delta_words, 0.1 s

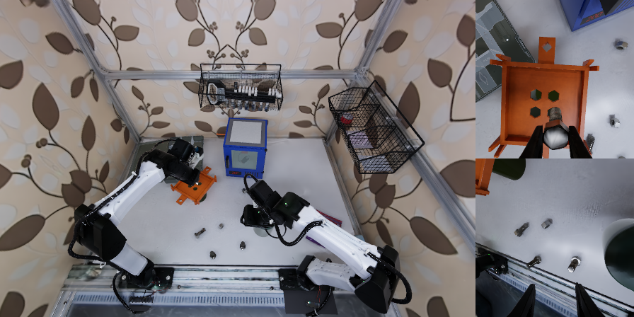R 25 723 288, -45 88 17, 89 45 8, 40. L -194 710 467, 18 92 34, 89 0 -46, 25. Camera 895, -1 78 63, 100 2 0

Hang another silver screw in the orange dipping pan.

R down 14 near 10 tipaway 16 ccw 5 tipright 4 L left 11 down 9 near 6 tipnear 4 ccw 3 tipleft 2 close 25
